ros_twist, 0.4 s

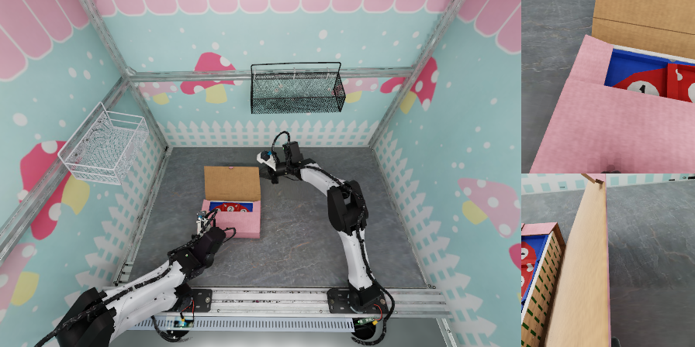R 464 49 126, 2 93 -37, 100 -4 -5, 0. L 245 236 74, 82 14 -55, 18 -98 2, 0. Camera -89 23 881, 59 1 -80, 1 -100 -1

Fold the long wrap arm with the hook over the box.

right_twist: {linear: {x: -0.139, y: 0.004, z: 0.041}, angular: {x: 0.00, y: 0.00, z: -0.01}}
right_gripper: {position: 0.000}
left_twist: {linear: {x: 0.001, y: 0.001, z: 0.001}, angular: {x: 0.00, y: 0.00, z: 0.00}}
left_gripper: {position: 0.000}
